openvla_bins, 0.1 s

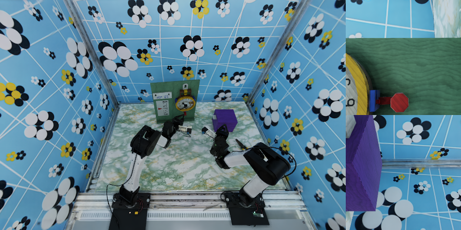R 316 78 866, 46 -68 56, -1 -64 -77, 28. L 71 19 1007, 57 -62 54, 0 66 75, 39. Camera 893, -2 -64 -77

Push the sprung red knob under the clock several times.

128 128 128 128 128 128 80 129 126 130 129 128 128 104
